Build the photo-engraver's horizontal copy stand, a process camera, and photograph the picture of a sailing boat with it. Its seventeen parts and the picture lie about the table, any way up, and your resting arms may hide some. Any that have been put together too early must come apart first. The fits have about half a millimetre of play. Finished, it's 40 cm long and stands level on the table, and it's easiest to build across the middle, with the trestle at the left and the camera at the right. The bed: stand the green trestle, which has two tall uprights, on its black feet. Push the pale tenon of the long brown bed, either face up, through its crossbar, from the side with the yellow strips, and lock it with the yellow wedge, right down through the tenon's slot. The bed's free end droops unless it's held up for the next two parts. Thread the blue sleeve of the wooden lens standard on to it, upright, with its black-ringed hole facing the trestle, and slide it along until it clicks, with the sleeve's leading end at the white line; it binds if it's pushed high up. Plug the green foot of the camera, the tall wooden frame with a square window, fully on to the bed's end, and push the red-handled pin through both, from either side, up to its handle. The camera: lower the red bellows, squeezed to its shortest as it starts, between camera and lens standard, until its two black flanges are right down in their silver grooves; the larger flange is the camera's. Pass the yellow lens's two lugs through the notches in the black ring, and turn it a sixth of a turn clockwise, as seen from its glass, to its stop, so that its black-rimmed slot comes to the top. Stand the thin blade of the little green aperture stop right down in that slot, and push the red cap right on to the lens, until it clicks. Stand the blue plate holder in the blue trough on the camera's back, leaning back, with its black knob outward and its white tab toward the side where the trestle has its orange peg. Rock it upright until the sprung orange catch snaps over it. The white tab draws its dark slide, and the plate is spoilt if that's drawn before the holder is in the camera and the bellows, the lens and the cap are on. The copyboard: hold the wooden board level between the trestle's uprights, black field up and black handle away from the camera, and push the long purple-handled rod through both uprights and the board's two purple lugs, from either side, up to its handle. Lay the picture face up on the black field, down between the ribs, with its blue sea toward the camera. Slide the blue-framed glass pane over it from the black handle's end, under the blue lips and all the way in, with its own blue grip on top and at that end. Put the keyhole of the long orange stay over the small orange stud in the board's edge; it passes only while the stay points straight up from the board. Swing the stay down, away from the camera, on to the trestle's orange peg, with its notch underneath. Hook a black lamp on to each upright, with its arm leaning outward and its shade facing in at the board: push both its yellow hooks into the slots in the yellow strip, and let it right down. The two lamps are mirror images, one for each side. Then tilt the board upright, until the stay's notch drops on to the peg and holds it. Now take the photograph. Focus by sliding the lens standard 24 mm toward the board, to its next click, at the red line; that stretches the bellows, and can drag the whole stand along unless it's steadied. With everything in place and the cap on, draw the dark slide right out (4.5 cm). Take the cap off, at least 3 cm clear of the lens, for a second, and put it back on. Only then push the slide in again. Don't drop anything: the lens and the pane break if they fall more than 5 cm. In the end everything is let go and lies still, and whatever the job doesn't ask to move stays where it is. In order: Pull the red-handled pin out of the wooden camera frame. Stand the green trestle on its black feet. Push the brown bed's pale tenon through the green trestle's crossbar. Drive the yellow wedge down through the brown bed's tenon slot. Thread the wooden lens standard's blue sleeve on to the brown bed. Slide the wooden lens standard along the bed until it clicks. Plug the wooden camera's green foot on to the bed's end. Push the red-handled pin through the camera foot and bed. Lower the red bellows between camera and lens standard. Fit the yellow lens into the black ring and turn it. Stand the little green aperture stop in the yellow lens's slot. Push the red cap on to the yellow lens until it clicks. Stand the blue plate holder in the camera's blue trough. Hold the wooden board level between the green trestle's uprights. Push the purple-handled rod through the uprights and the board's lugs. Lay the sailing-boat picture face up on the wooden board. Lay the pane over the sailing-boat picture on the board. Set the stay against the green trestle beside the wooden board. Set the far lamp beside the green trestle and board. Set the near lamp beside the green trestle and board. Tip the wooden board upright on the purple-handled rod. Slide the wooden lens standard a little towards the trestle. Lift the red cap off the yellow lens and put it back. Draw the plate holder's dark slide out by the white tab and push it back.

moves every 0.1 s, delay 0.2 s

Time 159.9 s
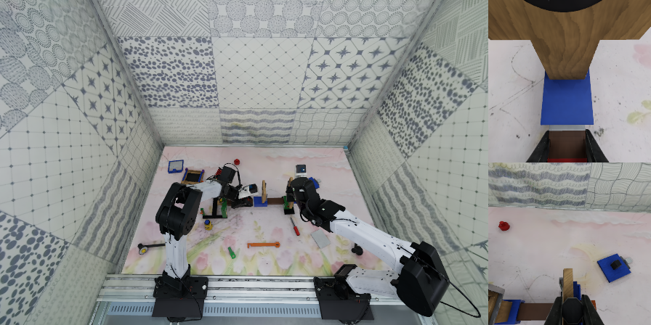C551 R553678364499551586600496503017 L508718360574568501501501400030

R493495501
R494495502
R494495502
R494495502501500503490
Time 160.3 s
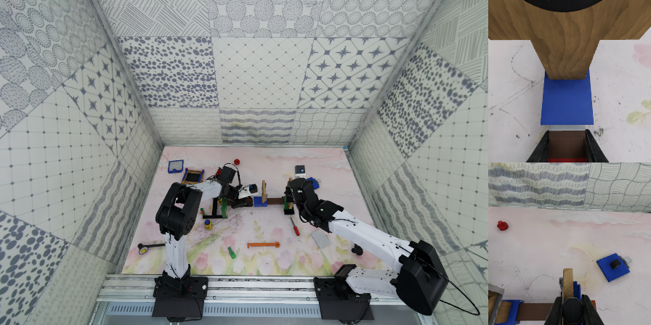C551 R553678363500551586600495502017 L508718360574568501501501400030

R494495502501500503490
R494495502501499503490
R495495502500499503490
R495495502500499503490
